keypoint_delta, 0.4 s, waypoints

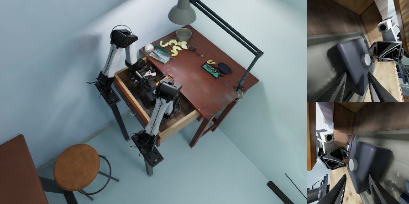R 26 1073 657, -38 44 81, 44 86 -26, 52. L -31 1081 735, 67 49 -56, -1 -74 -67, 49. Camera 1002, -1 87 50, 100 1 0

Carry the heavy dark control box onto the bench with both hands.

R485469508493490496492483511 L496474481495469488508471471
